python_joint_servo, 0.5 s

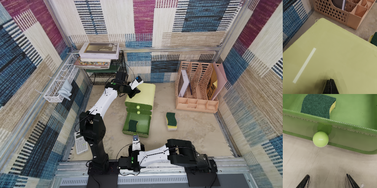R joints 90 126 83 -45 52 86, 134 97 37, 78 3 -62, 5 -100 2, 50. L joints -16 107 100 -42 34 36, 444 76 240, 35 -70 -63, -90 -43 -3, 0. Camera -115 54 906, 63 0 -78, -2 -100 -2
right.servo_j([1.573, 2.198, 1.445, -0.777, 0.903, 1.497])
right.gripper.move(0.050)
left.servo_j([-0.286, 1.873, 1.747, -0.731, 0.601, 0.634])
left.gripper.move(0.000)

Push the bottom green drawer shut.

right.servo_j([1.344, 2.193, 1.267, -0.137, 1.047, 0.982])
right.gripper.move(0.049)
left.servo_j([-0.287, 1.887, 1.743, -0.746, 0.600, 0.632])
